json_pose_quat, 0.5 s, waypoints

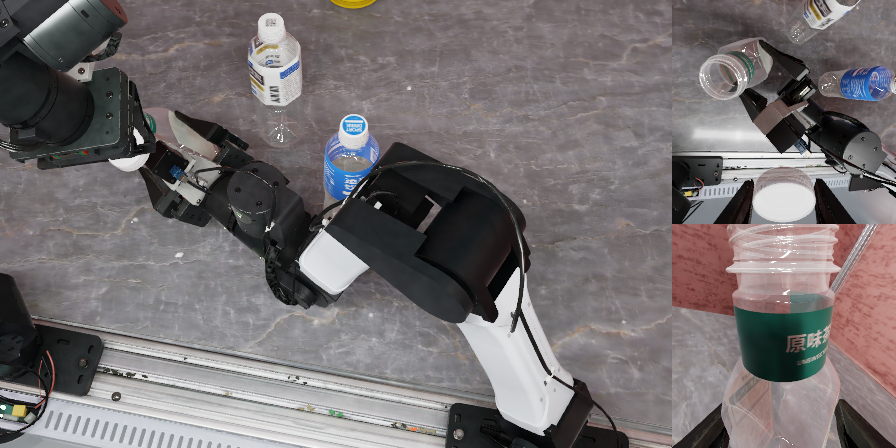R 245 171 121, 52 85 -3, 78 -47 42, 68. L 148 149 276, 29 -23 -93, 15 -95 28, 40. Camera -171 -105 847, 44 8 -90, 18 -98 1
{"right": {"position": [0.245, 0.171, 0.121], "rotation": [0.203, -0.537, -0.475, -0.667], "gripper": 0.068}, "left": {"position": [0.148, 0.149, 0.276], "rotation": [0.130, 0.978, 0.095, 0.137], "gripper": 0.040}}

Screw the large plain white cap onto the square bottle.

{"right": {"position": [0.243, 0.170, 0.129], "rotation": [0.211, -0.529, -0.468, -0.676], "gripper": 0.044}, "left": {"position": [0.192, 0.195, 0.265], "rotation": [0.173, 0.849, 0.490, 0.098], "gripper": 0.029}}
